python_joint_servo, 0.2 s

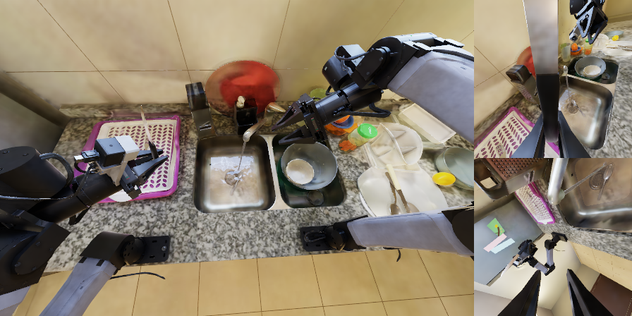R joints 11 92 85 -81 -55 37, 252 -116 252, -14 82 -56, -50 -55 -67, 40. L joints -10 28 31 -24 37 27, 206 175 245, 62 -72 -31, -78 -58 -22, 16. Camera 49 12 562, 42 -5 -91, -5 -100 3
right.servo_j([0.188, 1.606, 1.478, -1.415, -0.963, 0.648])
right.gripper.move(0.040)
left.servo_j([-0.180, 0.494, 0.536, -0.418, 0.650, 0.471])
left.gripper.move(0.016)

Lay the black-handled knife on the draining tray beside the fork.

right.servo_j([-0.029, 1.475, 1.358, -1.515, -0.741, 0.210])
right.gripper.move(0.042)
left.servo_j([-0.092, 0.647, 0.690, -0.766, 0.663, 0.467])
left.gripper.move(0.000)
